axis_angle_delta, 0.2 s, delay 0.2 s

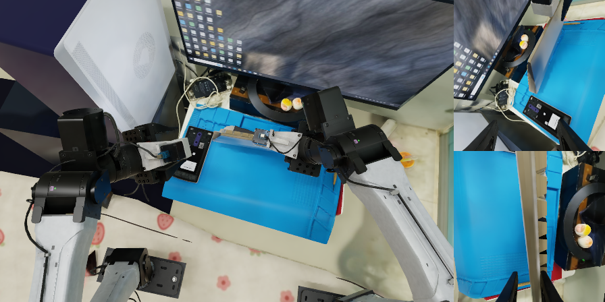R 322 -57 185, 32 27 -91, 95 -6 31, 25. L 256 184 254, 62 -57 -55, -78 -38 -49, 64. Camera 43 39 807, 37 7 -93, 19 -98 0

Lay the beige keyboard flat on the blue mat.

right position: 2.5 1.1 0.9; rotation: -0.84 0.28 -0.47 10.6; gripper: 0.0
left position: -2.9 4.2 -1.5; rotation: -0.09 0.14 0.99 19.2; gripper: 6.5
